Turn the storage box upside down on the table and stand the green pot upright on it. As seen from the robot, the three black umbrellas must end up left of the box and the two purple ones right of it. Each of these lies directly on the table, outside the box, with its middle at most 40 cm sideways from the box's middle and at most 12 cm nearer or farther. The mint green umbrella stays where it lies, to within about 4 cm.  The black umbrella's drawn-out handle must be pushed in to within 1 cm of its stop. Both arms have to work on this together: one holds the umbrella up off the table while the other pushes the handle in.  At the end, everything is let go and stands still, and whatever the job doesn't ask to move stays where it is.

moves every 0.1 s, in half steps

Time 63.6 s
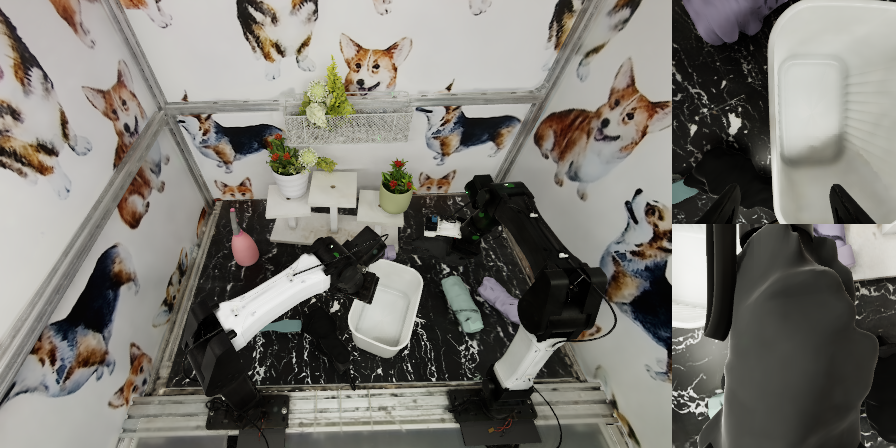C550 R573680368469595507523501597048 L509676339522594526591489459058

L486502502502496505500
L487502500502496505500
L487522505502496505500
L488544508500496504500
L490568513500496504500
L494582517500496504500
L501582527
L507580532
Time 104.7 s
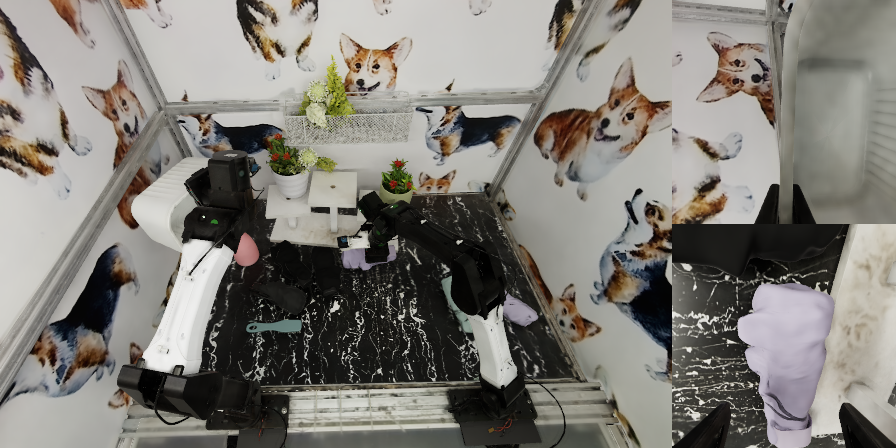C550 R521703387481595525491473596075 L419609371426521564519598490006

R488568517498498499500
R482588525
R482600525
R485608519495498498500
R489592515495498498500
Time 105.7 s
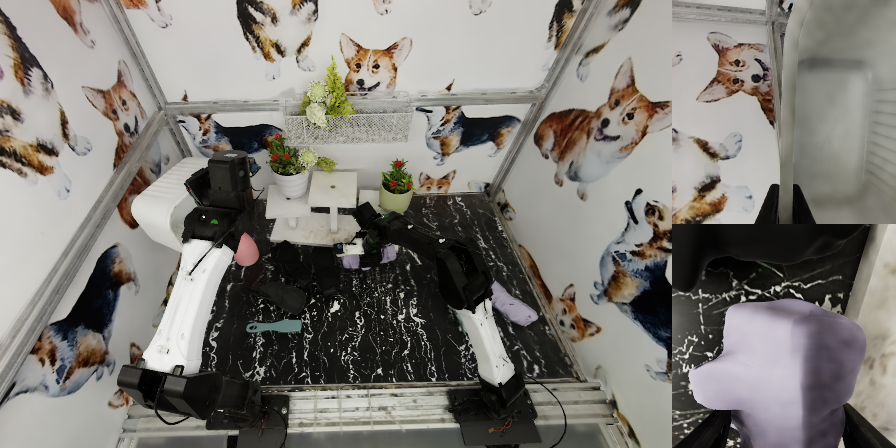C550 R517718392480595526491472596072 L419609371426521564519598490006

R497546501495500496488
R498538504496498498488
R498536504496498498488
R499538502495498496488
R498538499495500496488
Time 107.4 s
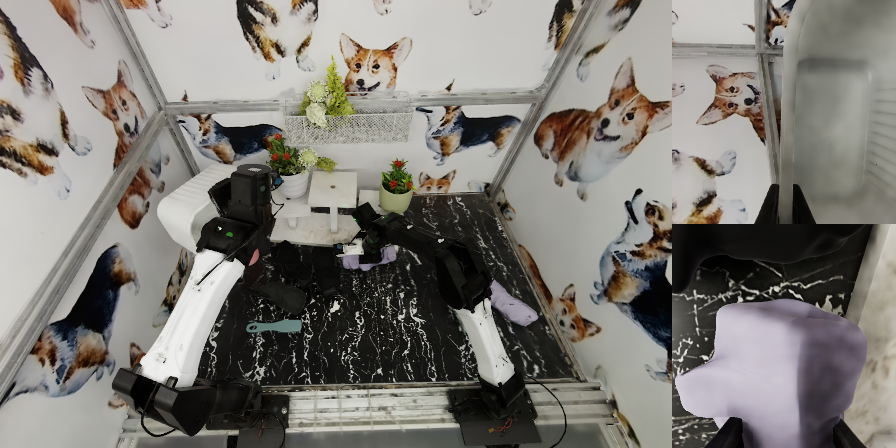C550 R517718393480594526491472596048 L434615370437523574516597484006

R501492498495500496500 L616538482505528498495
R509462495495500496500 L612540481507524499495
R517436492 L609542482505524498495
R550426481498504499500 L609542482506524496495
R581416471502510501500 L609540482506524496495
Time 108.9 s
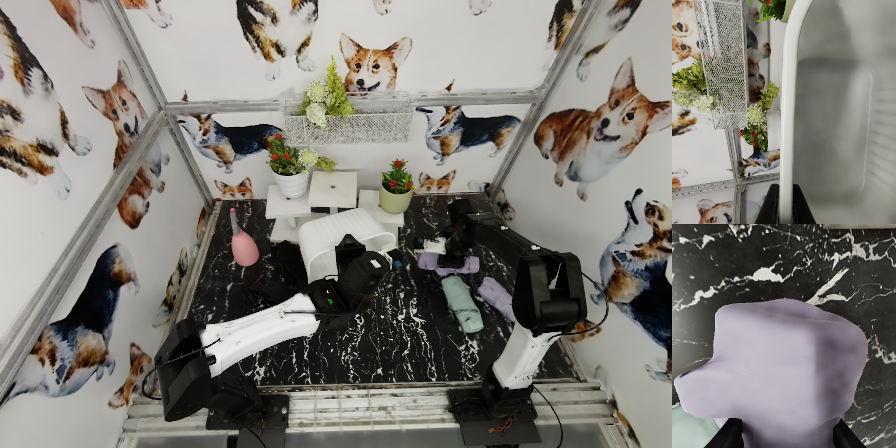C550 R582707381490596525521478595048 L506650360498522597504597478006

R597516553510502502500 L625572491503536497495
R572520550508500501500 L628570490503536497495
R534510542508496501500 L628568488502538496495
R509494537510494502500 L629566486502538496495
R497486531510494502500 L611556489502534496495
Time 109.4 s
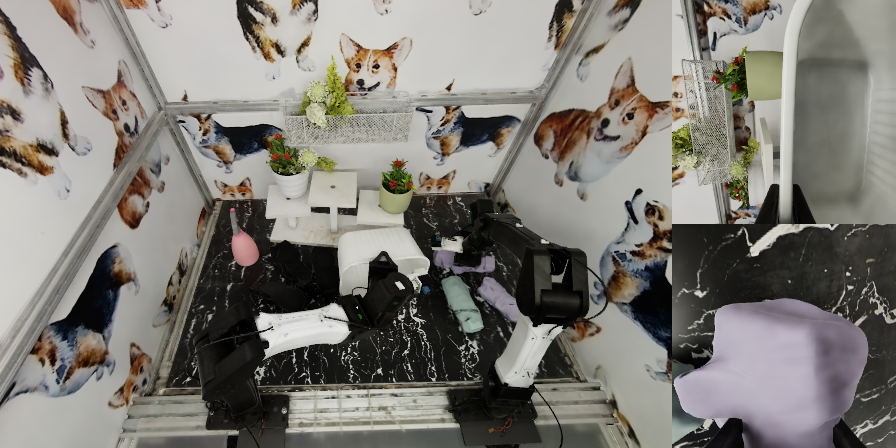C550 R594711385490596525524478594048 L529665357519523595498597477006

R497486527508496501500 L595546490502530495495
R497490525508496501500 L562520495505520494495
R499492522506498501500 L538500498505512494495
R499494522506498501500 L521490498505506494495
R499492522506498501500 L515492500502504495495
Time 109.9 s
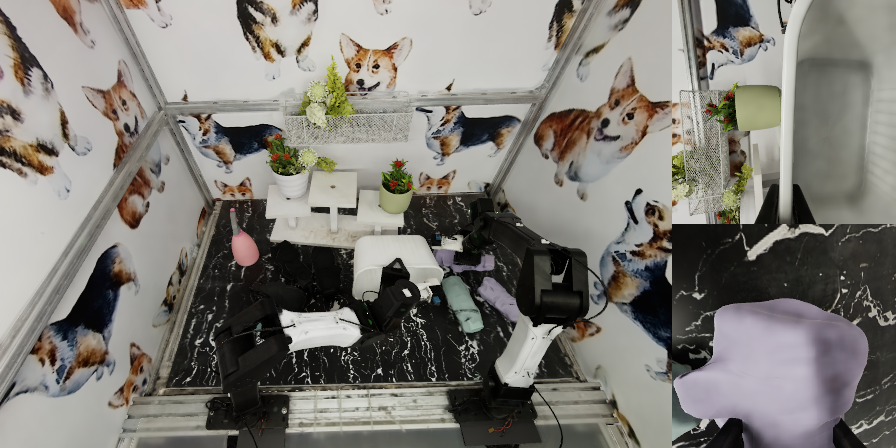C550 R594711386490596526523477595048 L537670356528522593497597477006

R499492522506498501500 L513496500
R499494522506498501500 L512498499
R499494522506498501500 L512498499
R499494522506498501500 L512498499
R499494522506498501500 L512498499
R499494522506498501500 L512498499
R498494519506498501500 L511498500
R498494514 L509500500
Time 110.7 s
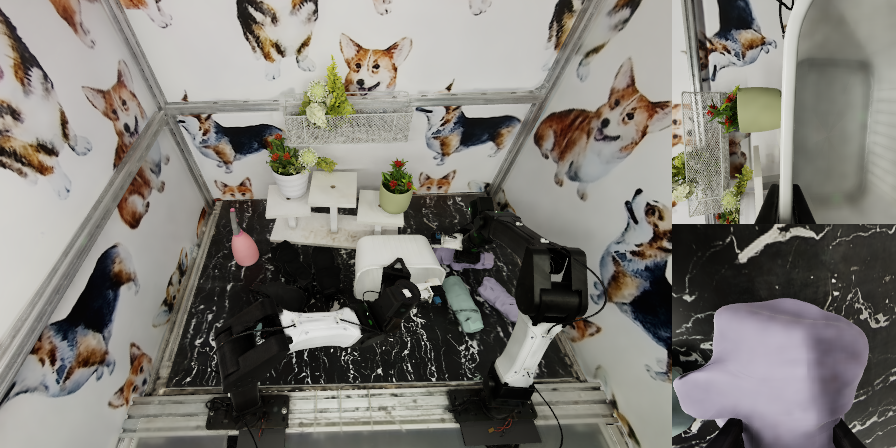C550 R594710387490596528523475594048 L538670356530522593498597478006

R499496508 L506500501
R498498504 L506498501
R498498504 L504498500
L504498500
L504498502
L504498502
L504498502
L504498502
L504498502
L504498502
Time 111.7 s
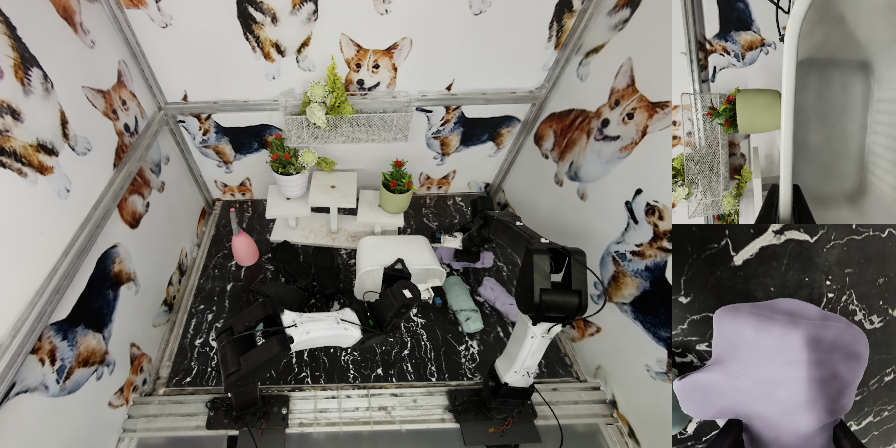C550 R594710388489595529522474594048 L538670356530522593498597478006

L504496502
L502494501
L502494501
hold
hold
R501516503 L496512498
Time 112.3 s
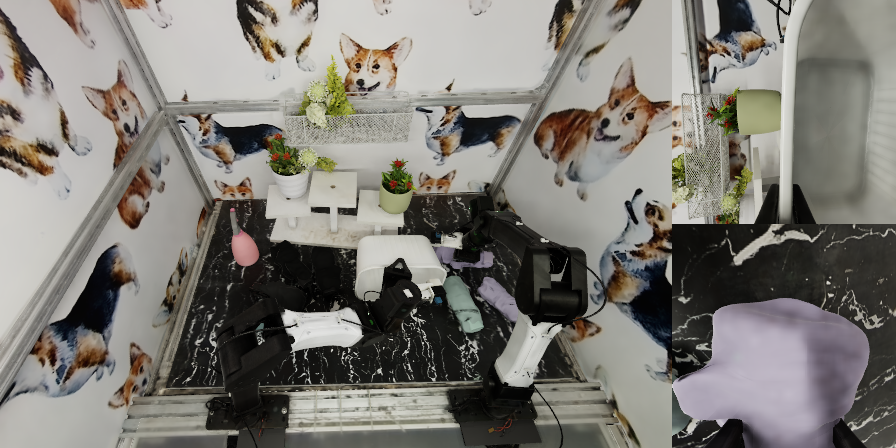C550 R594710388489595529522474594048 L539670356530522593498597478006

R500534504 L490528498499500497495
R499550506 L486546496497502497495
R499564502 L479566493
R499570497 L475576493494502499495
R500568496 L475574493493500497495
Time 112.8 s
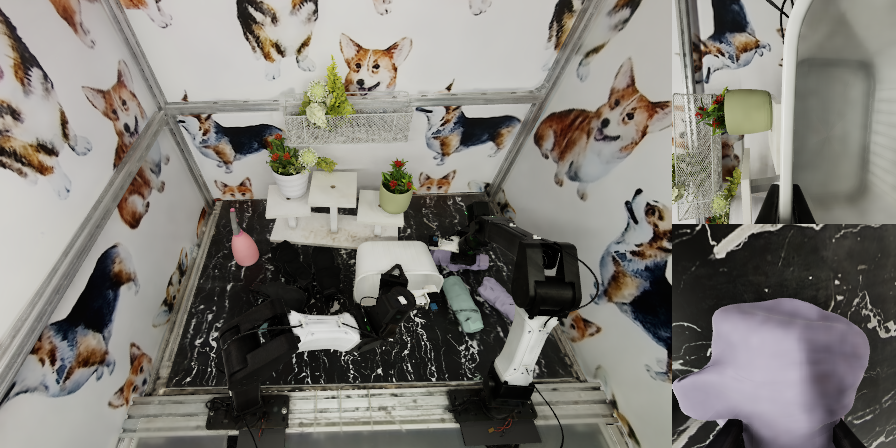C550 R594718391489595530522473594048 L537677355532522592499597477006

R500546496 L476564494494500495495
R500536489 L478558495494500493495
R499538482493502501524 L481542498494500493495
R499538478491502500524 L485528500496498494495
R499532478491500500516 L486520502
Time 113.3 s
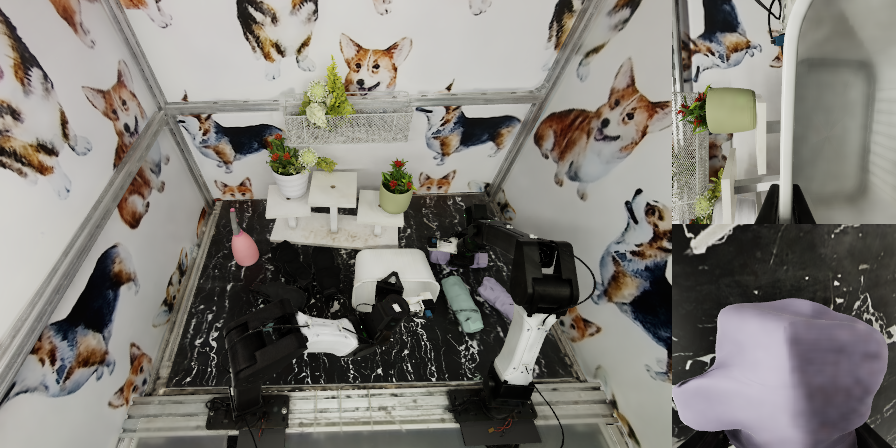C550 R594721392489594532522471593070 L536683354534523591501597476006

R498520479491502500500 L484520501
R499514482493502501500 L484522501
R499514482493502501500 L482522501
R499514482493502501500 L482522501497498503540
R499514482493500501500 L482522501497498503540
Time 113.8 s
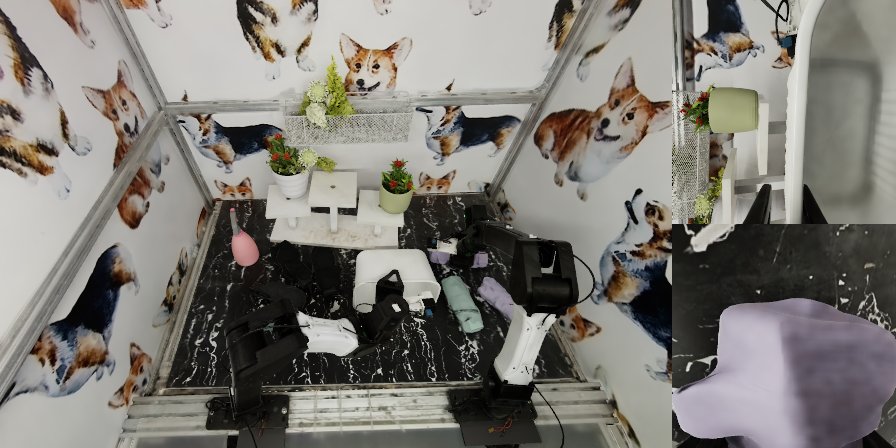C550 R594721392489594532522471593071 L536682354534521592504597476030

R499514482493500501500 L482524501496498505540
R499514482493500501500 L480532500494498508516
R498514481493500501500 L478536499493498510510
R498514481493500501500 L478538499493498510500
R498514481493500501500 L478540499492498512500
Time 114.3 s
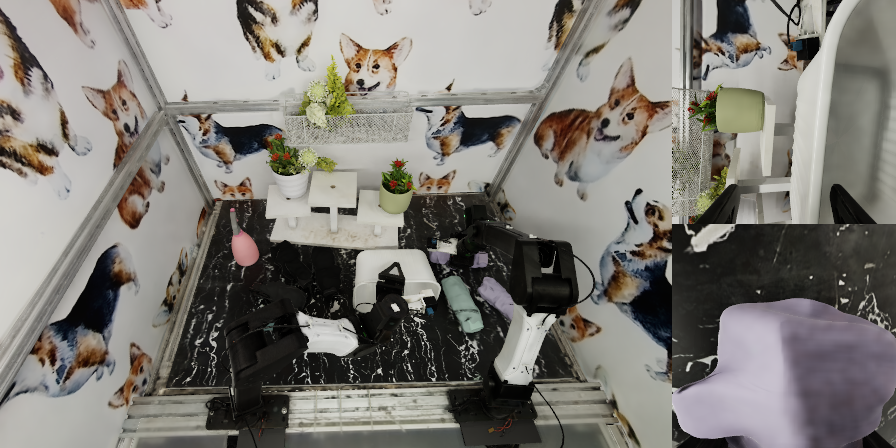C550 R594721392489594532522471593071 L537680354535519592507597478059

R498514481493500501500 L478540499492498512500
R498514481493500501500 L478542499492498514500
R498514481493500501500 L478542499492498514500
R498514481493500501500 L478542499492498514500
R498492479493500501500 L478542499492498514500
R500468476493500501500 L478542499492498514500
R497440468494500499500 L471536478492498514500
R494410464 L467526456492498512500
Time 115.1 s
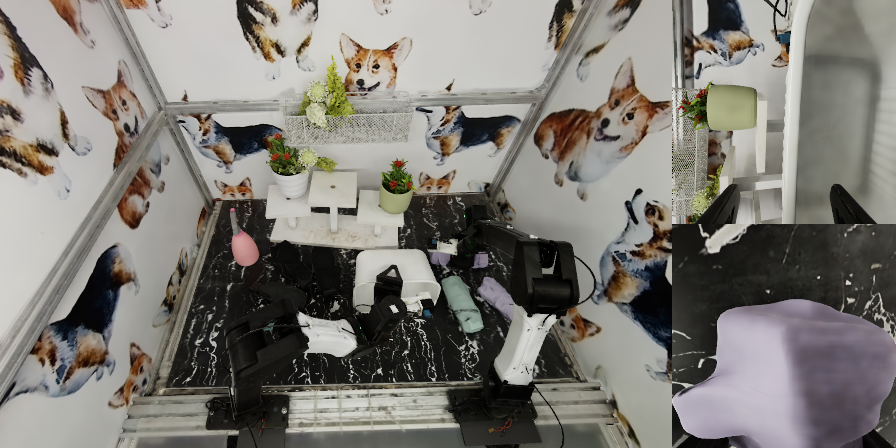C550 R594720390489595529522474594071 L534685353533523592503597475059

R485400460487492509500 L456500436495498506500
R477402463478482519500 L451470425
R463424455466470537500 L432458436478506486500
R454452437453462551500 L417462456455512477500
R446484416442462564500 L401472477432520471500
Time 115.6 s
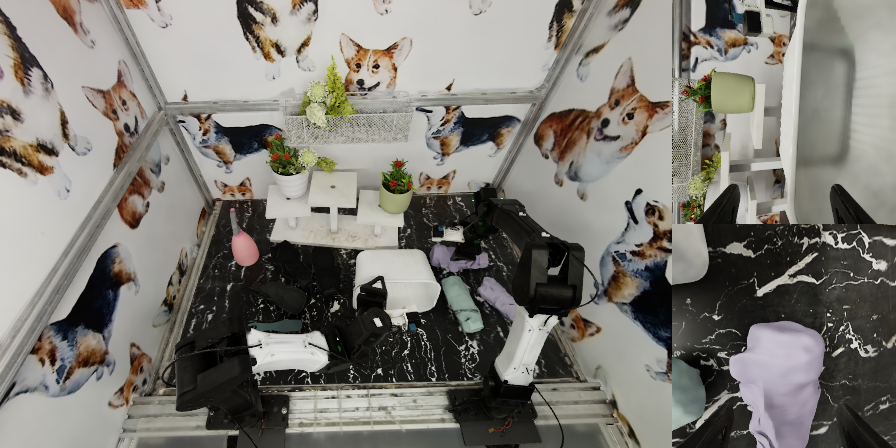C550 R589705388470594516512487598071 L523676343539529587509593465059

R433498401438462573500 L396492488418528472500
R422488396444470584494 L404528489408536476500
R417472403451478590494 L421554481403544478500
R425462418461490581488 L448566485398552473480
R436458433470498572488 L468552488399554465480
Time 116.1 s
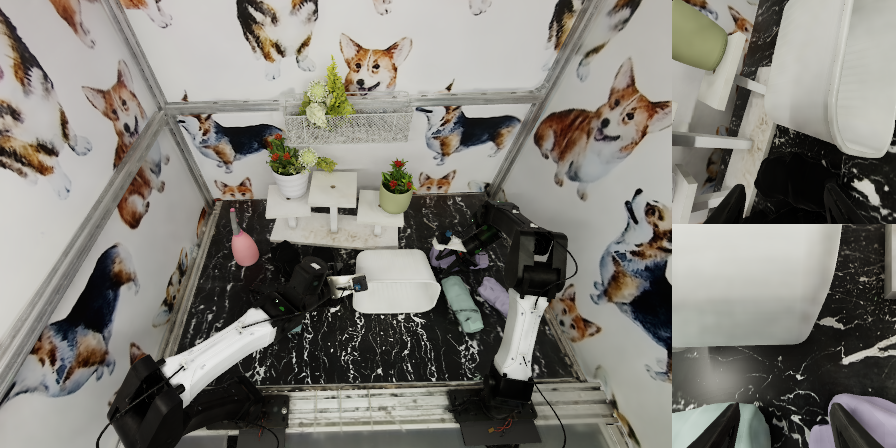C550 R576708374432571483494517598060 L498677352554557562521562425046

R457458454479502550488 L488548501403556456488
R474464466483502532488 L503550508405558453500
R488472479487502518488 L511558518409558450500
R493478481486502511491 L514554526412556447500
R498482481486502507500 L520548520419550446500
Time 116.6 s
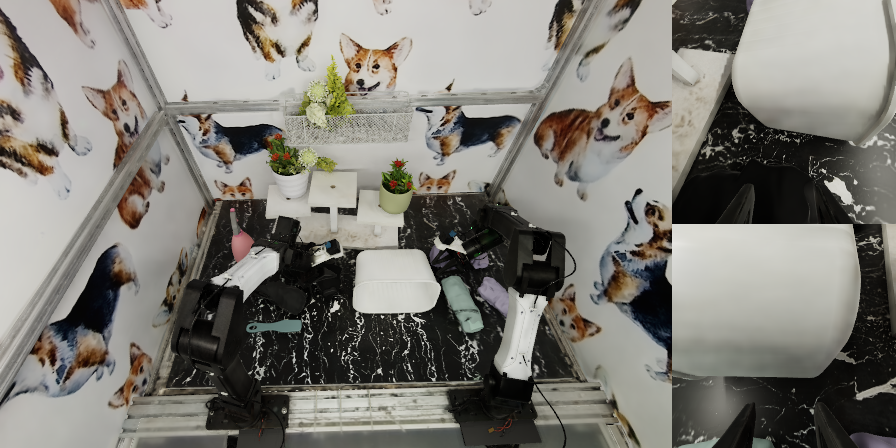C550 R572705371422560482490517598041 L493693367576564511511505401040

R499484482486504507500 L521544512421546447500
R499484482487504505500 L528536486444534459500
R499486482487502505500 L533530471464522468500
R499486482485502504500 L526504457479512479500
R499486482487502505500 L520488470488508483500
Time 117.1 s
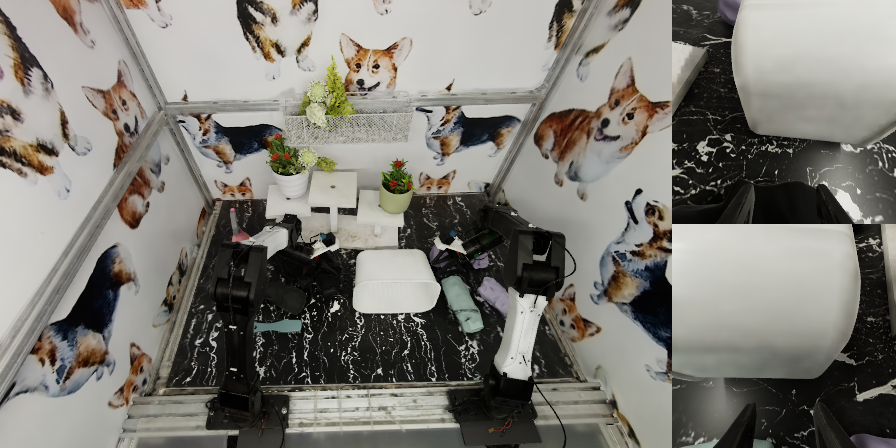C550 R572705371421559482490517598040 L495703372585551486496481402040

R499486482487502505500 L516490474489506486500
R499486482485502504500 L513492475488506488500
R499486482485502504500 L513494475487506490500
R499486482485502504500 L513494475489504491500
R499486482485502504500 L513494477489504491500
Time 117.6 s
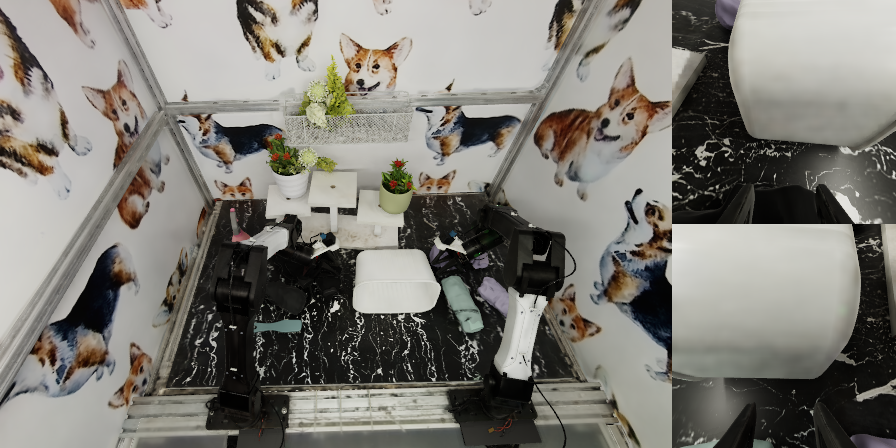C550 R572705371421559482490517598040 L496703371586549486495481402040

R501486483485502504500 L513494477489504491500
R499486482485502504500 L513494477489504491500
R500486485488502503500 L513494477489504491500
R501486487489502504500 L513494477487504490500
R500486489490502502500 L511494476487504490500
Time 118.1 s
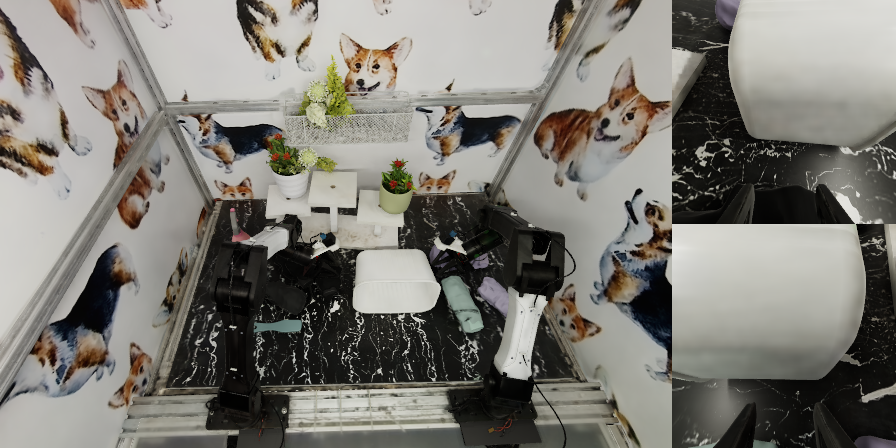C550 R572705370421558481490519598040 L496703371586549486495481402040

R500486489490502502500 L511494476486504492500
R500486489490502502500 L511494476488504492500
R500486489490502502500 L511494476488504492500
R500486489490502502500 L511496476488504492500
R501488492492502503500 L511496476488504492500
R502490495495502502500 L511496476488504492500
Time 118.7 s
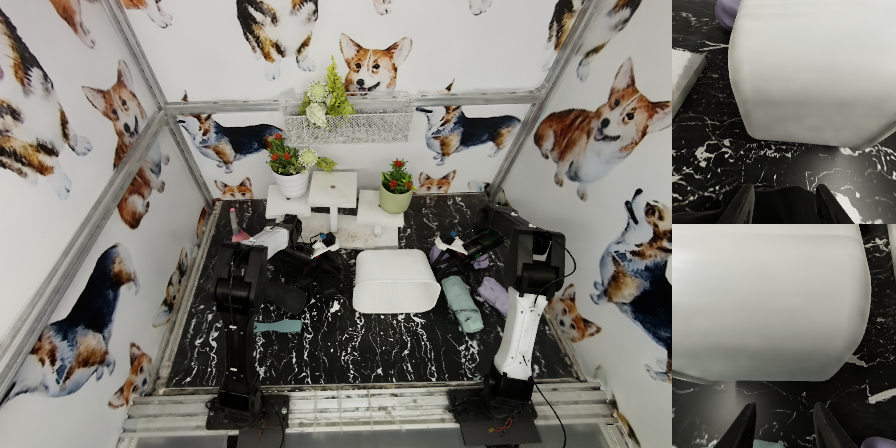C550 R572704369421557479491523597040 L496703371586549486495481402040

R501492498 L511496476488504492500
R500496500 L511494476488504492500
L510496478488504492500
L506498483490504493500
L504500486494502495500
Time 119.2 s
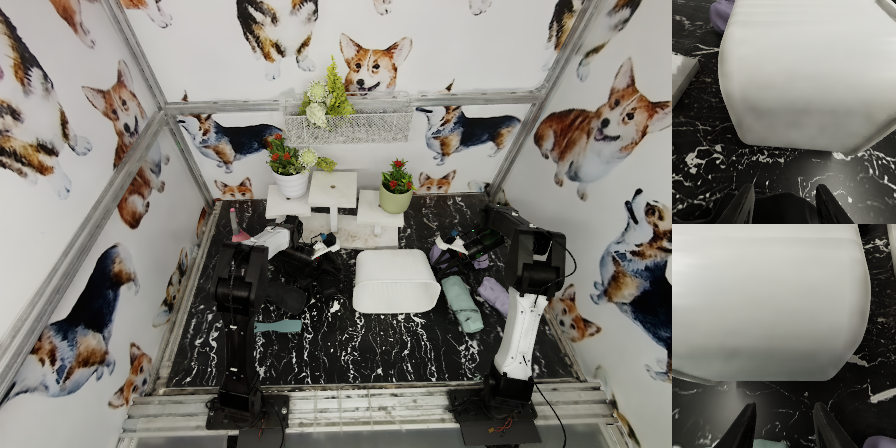C550 R572704368420557479491524597040 L497702370587547484493478403040

L502502490493502497500
L503502493495502498500
L503500493495502498500
L503500493
L502500495
L502500495
L514500493494502499500
L525500494492504503500
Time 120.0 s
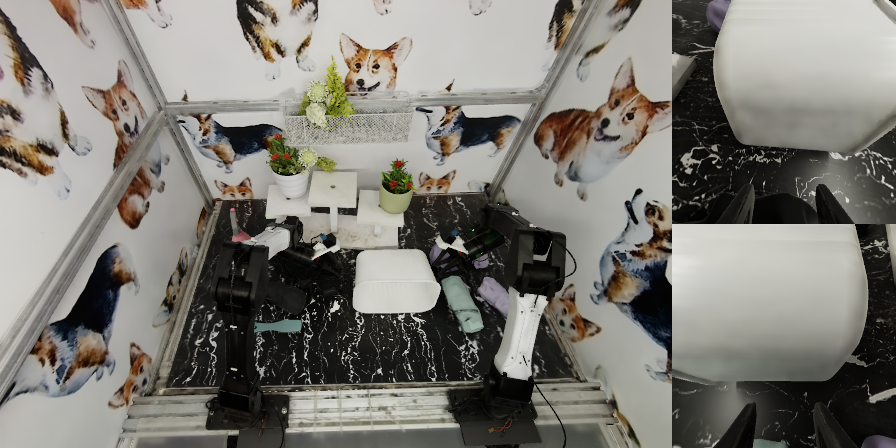C550 R572703369420556479491523597040 L497702369587546482493477403040

L536502494489504506500
L542502499488506508500
R488498492500502500500 L539502502487504509500
R474498484500506500500 L534504502488502512500
R459498484 L535506496489502510500
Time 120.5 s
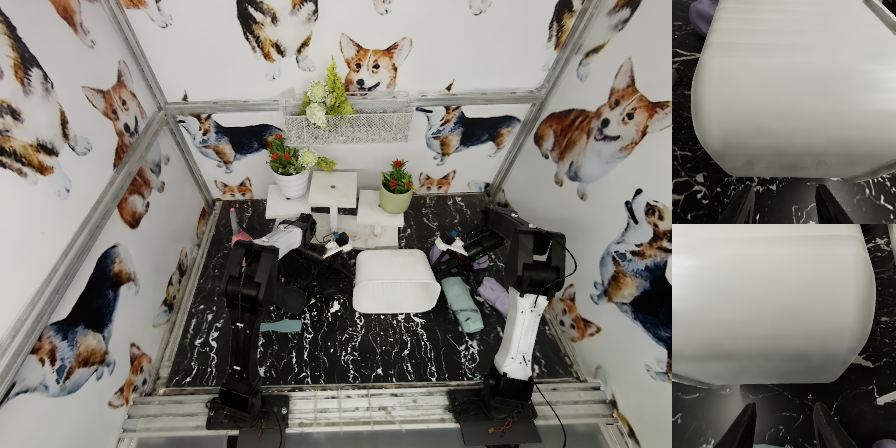C550 R571705367419555478493527596040 L506702368585547477489473404040

R451492491505504502500 L538506493492502507500
R442474507512500508500 L544496489496504500500
R441466508511500514500 L547486488499508493500
R440462506509502519500 L553474485500510485500
R425454505508502526500 L566464475504516477500
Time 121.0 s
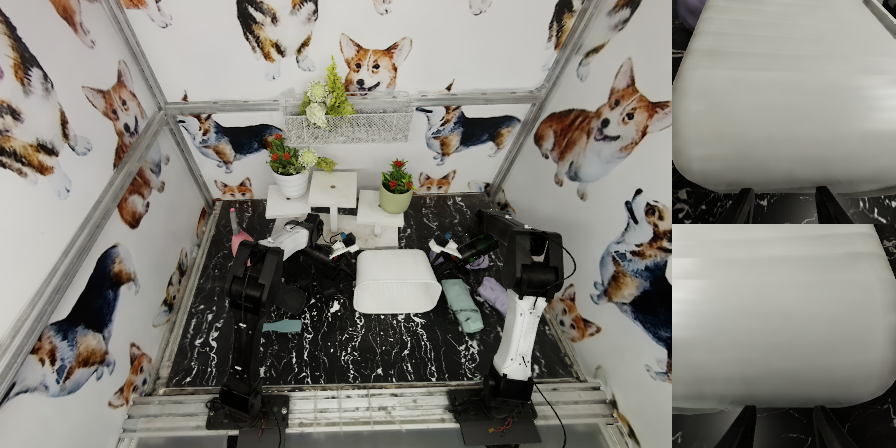C550 R567705366419555478493528596040 L509702366584548474489468406040

R423452505507502527500 L569462474504518476500
R421450506508502530500 L572460473507518475500
R421432506508502530500 L572440473508520473500
R420412507508502530500 L572420473506520472500
R418394507513502530500 L572404471511520472500
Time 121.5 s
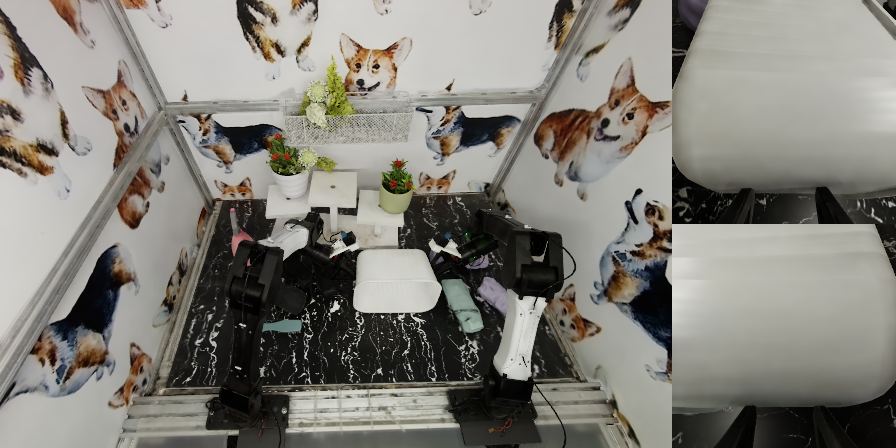C550 R566704366419555478493528596040 L509701367584548474490467406040

R421378506516502532500 L571392469516520470500
R419368500527502532500 L569384463527520469500
R418366496535500534500 L569370463539520467500
R419388494526500534500 L569380463536520468500
R419398490530500536500 L569388463541522468500
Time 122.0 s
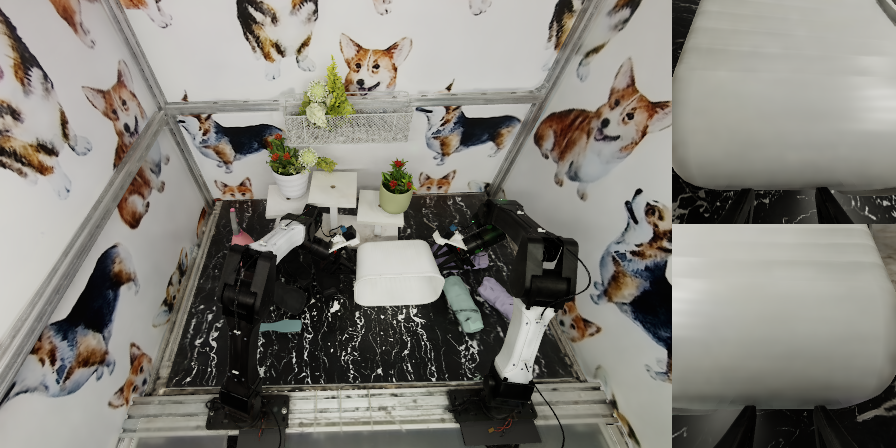C550 R566692367420559486493513599040 L509692367584550479490477403040

R419408490533498539500 L570400462545522470500
R420408488542496539500 L570404462553524469500
R420400492552496541500 L569398463562524469500
R420404492558494542500 L570398468568524467500
R422410493560492543500 L571404469570526466500
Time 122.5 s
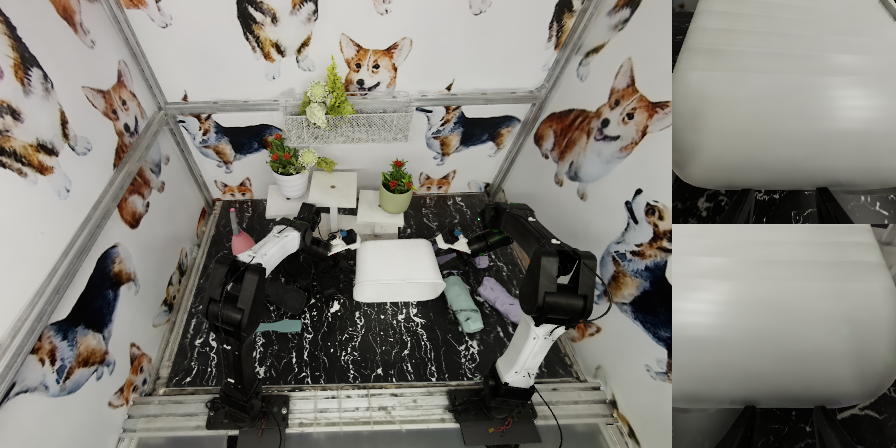C550 R566686364421561498493493599040 L508686364583555490490497401040

R422416493563488544500 L571410469572528467500
R424420494565486545500 L572412471575528466500
R425420492567484546500 L573412470579530466500
R425418490570482545500 L575410470581530467500
R428420489574480545500 L575408470584532466500
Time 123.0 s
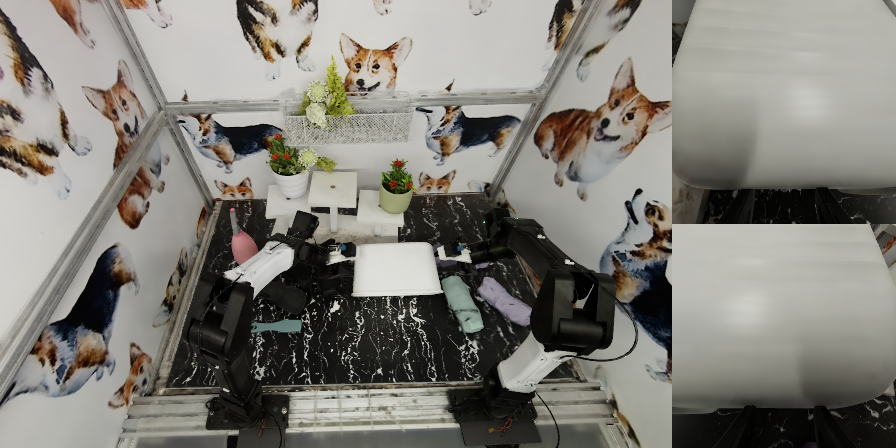C550 R564685363421559515492466594040 L507685363582556506490525404040

R430420486574478545500 L578408469586534466500
R430422484577474544500 L577408467586536465500
R431424482578472542500 L577408465587536467500
R432426480578470542500 L578410463587538467500
R433426478578468540500 L579410461589538468500
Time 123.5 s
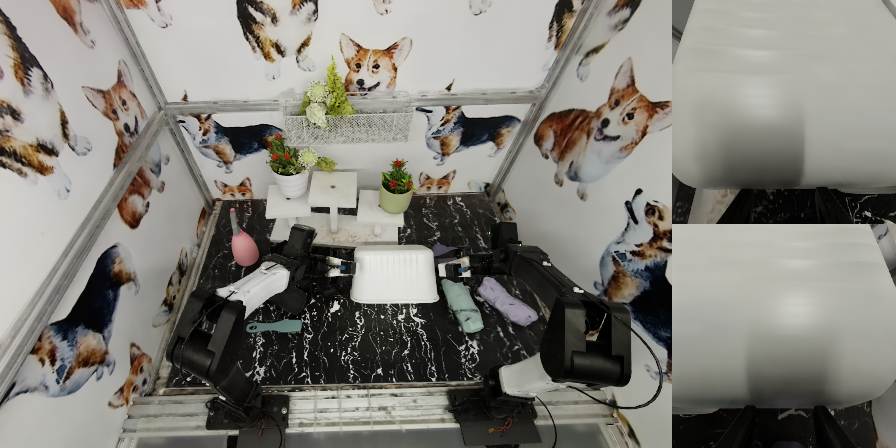C550 R564686362420551533492438578040 L506686362582552523490554416040

R434428477577464537500 L577410460589540468500
R434430470578462536500 L578410459589540468500
R433430468576460535500 L577410456588540470500
R433432463577458533500 L578412454588540470500
R434432461576456530500 L576414453588540472500
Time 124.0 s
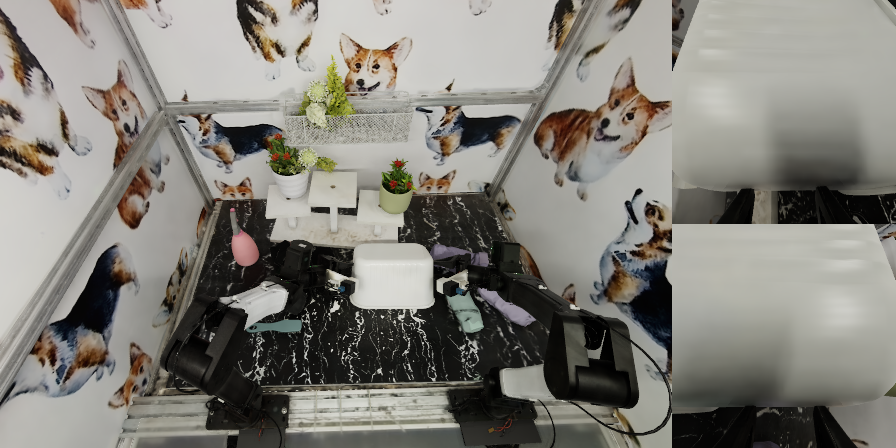C550 R563690363420539546493418557040 L506689361583542537489577437040

R434430457578454527500 L577414451585542473500
R433424454565452525500 L576410453572542473500
R432426452563450522500 L573416454566540475500
R430432446559448520500 L571426455563538478500
R428446436555446519500 L569438450557536480500
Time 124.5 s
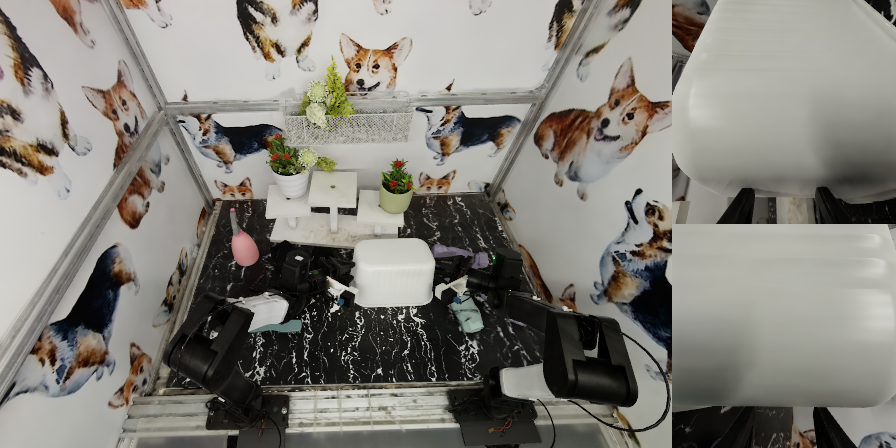C550 R564690365422526556493406535040 L507688361585529543489591460039

R428454432552444517500 L567444449557536482500
R426452431552442515500 L567442449557536482500
R427450429553442513500 L566440451556534484500
R426446427545442512500 L564436452547534484500
R425444424539442511500 L564432452540534485500
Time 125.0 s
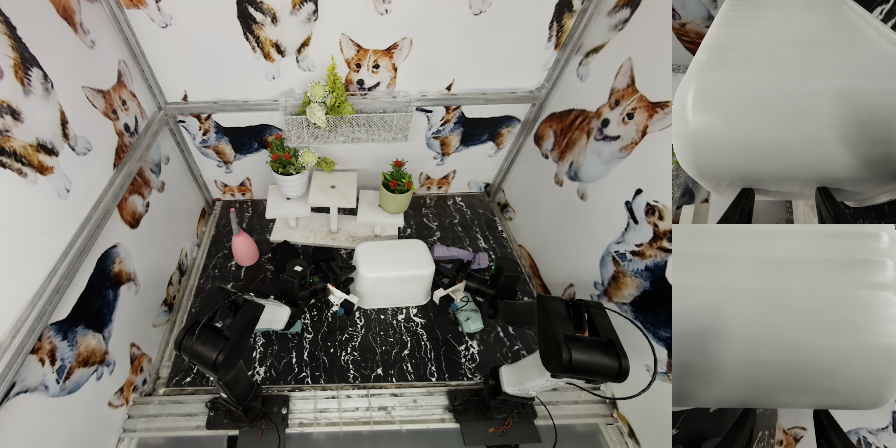C550 R565691366422519560494403522040 L508690360586523546489596474039

R425442424533442510500 L563432454533534484500
R424450421528442511500 L564438452529534485500
R425454420524440511500 L562442451526534486500
R423458419524440511500 L562444451524534487500
R423460419522440510500 L561446449524534487500
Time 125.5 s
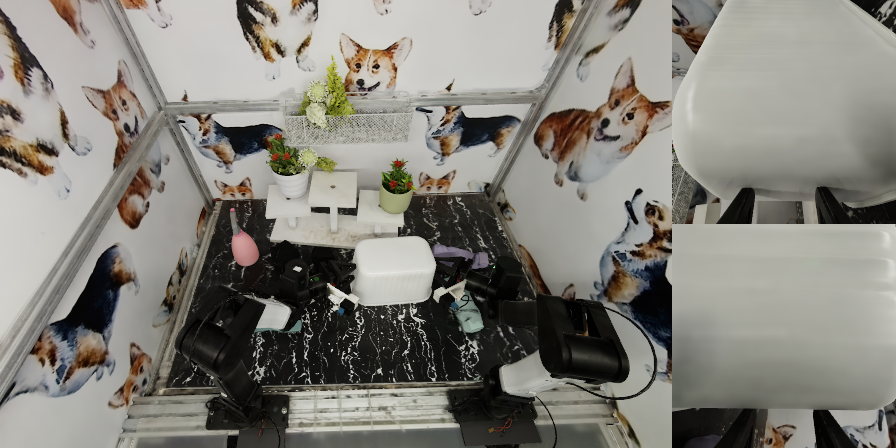C550 R565689367422516561493402518040 L508688360586520547489597478039

R423460419522440510500 L561446449523532488500
R424460417520440509500 L561446449521532488500
R424460417520442509500 L563446449521532488500
R422472416517442510500 L560458450519536487500
R419484417516444509500 L560472450519538487500
R417502416512446508500 L558490450517542486500
R415514417510448507500 L557504447516544485500
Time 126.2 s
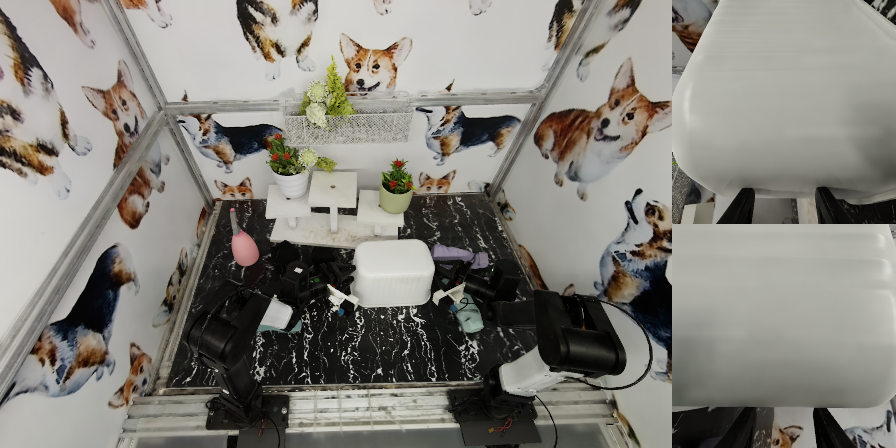C550 R565694365422518560494402521040 L508693361586521547489597477039

R413518421512450508500 L559506443516548483500
R412516427516454507500 L559504437516552483500
R416510433519456506500 L565498430517556481500
R422508440519460506500 L570494424518558480500
R425506442517460506500 L576490420517560481500
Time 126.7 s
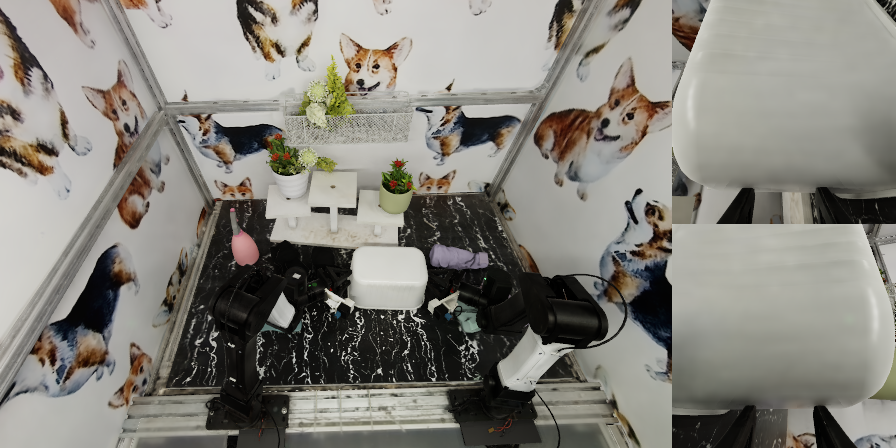C550 R563702364421517559493402520040 L505702364586518548491597480039

R426516436512458508500 L574500419513556486500
R424512430506458507500 L573498421507552490500
R422510425499456506500 L571498420501552492500
R440510440494468504500 L558504436495540496500
R457512459495482502500 L544512452492532499500
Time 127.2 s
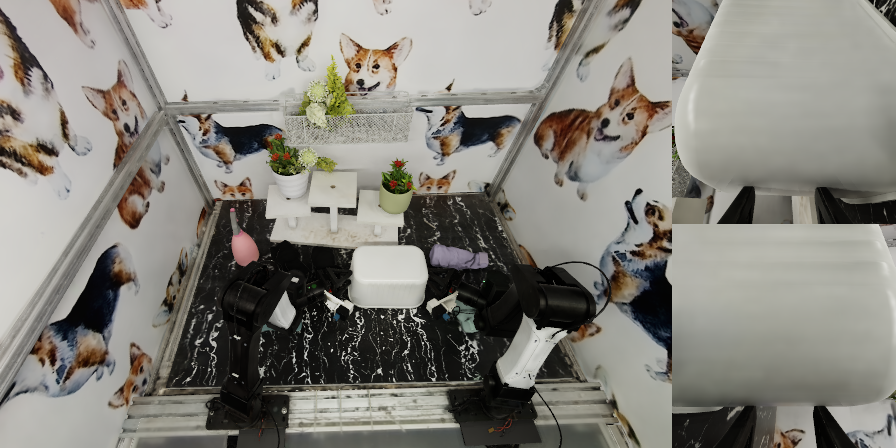C550 R563702366422514561492401513040 L506702364587513547493599486039

R479508477495496498500 L526512468489520500500
R502504496495512496500 L507514484488510501500
R517480497495510496500 L490490482488510501500
R533456495497506497500 L473466481488510501500
R543436498 L461450484490508502500
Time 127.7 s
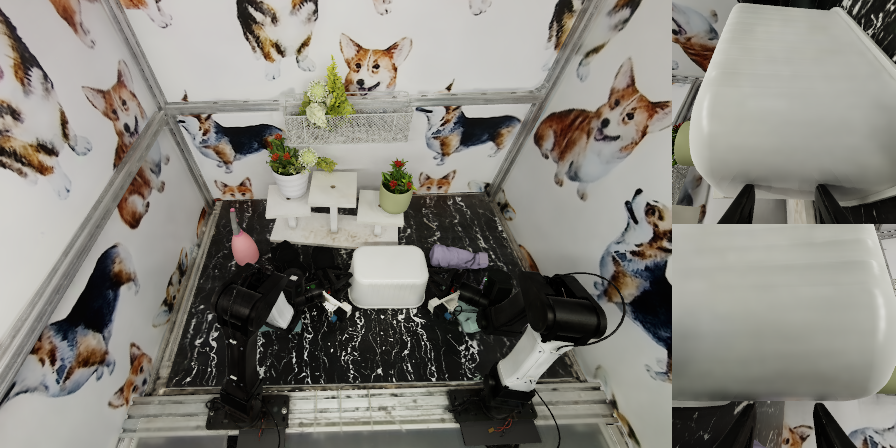C550 R565700365424518562492402519040 L504700361590516541491598481039

R545426503506502496500 L452438494
R531424510497506501500 L446442493494498499500
R519420515487510505500 L439450485488496501500
R500416529465526515500 L433458478466480498500
R488416541447540524500 L431460477447466496500
